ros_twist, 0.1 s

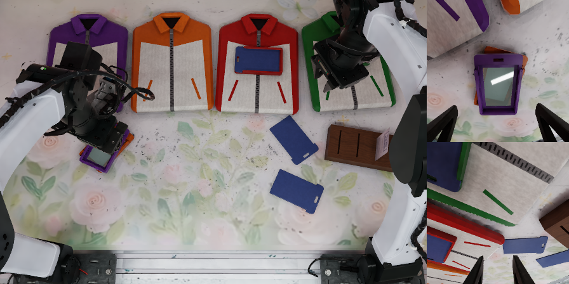R 381 -223 93, -7 13 -99, -88 -47 0, 33. L 269 249 70, 0 0 -100, -41 -91 0, 89. Camera 1 -2 872, 30 1 -95, 0 -100 -1

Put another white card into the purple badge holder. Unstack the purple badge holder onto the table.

right_twist: {linear: {x: -0.052, y: -0.061, z: 0.024}, angular: {x: -0.05, y: -0.02, z: 0.33}}
right_gripper: {position: 0.032}
left_twist: {linear: {x: 0.000, y: 0.000, z: 0.000}, angular: {x: 0.00, y: -0.02, z: -0.02}}
left_gripper: {position: 0.090}
